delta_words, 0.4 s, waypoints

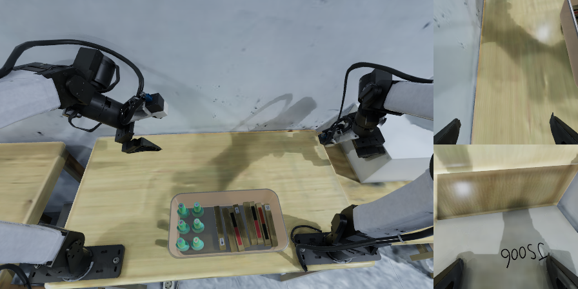R 449 501 388, 41 89 19, -7 -17 98, 92. L -148 416 348, 66 73 17, 6 18 -98, 92. Camera 572, 2 80 59, 100 -2 0

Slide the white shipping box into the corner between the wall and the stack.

R left 12 up 11 near 11 tipnear 1 cw 2 tipright 5 L right 0 tipaway 0 open 1
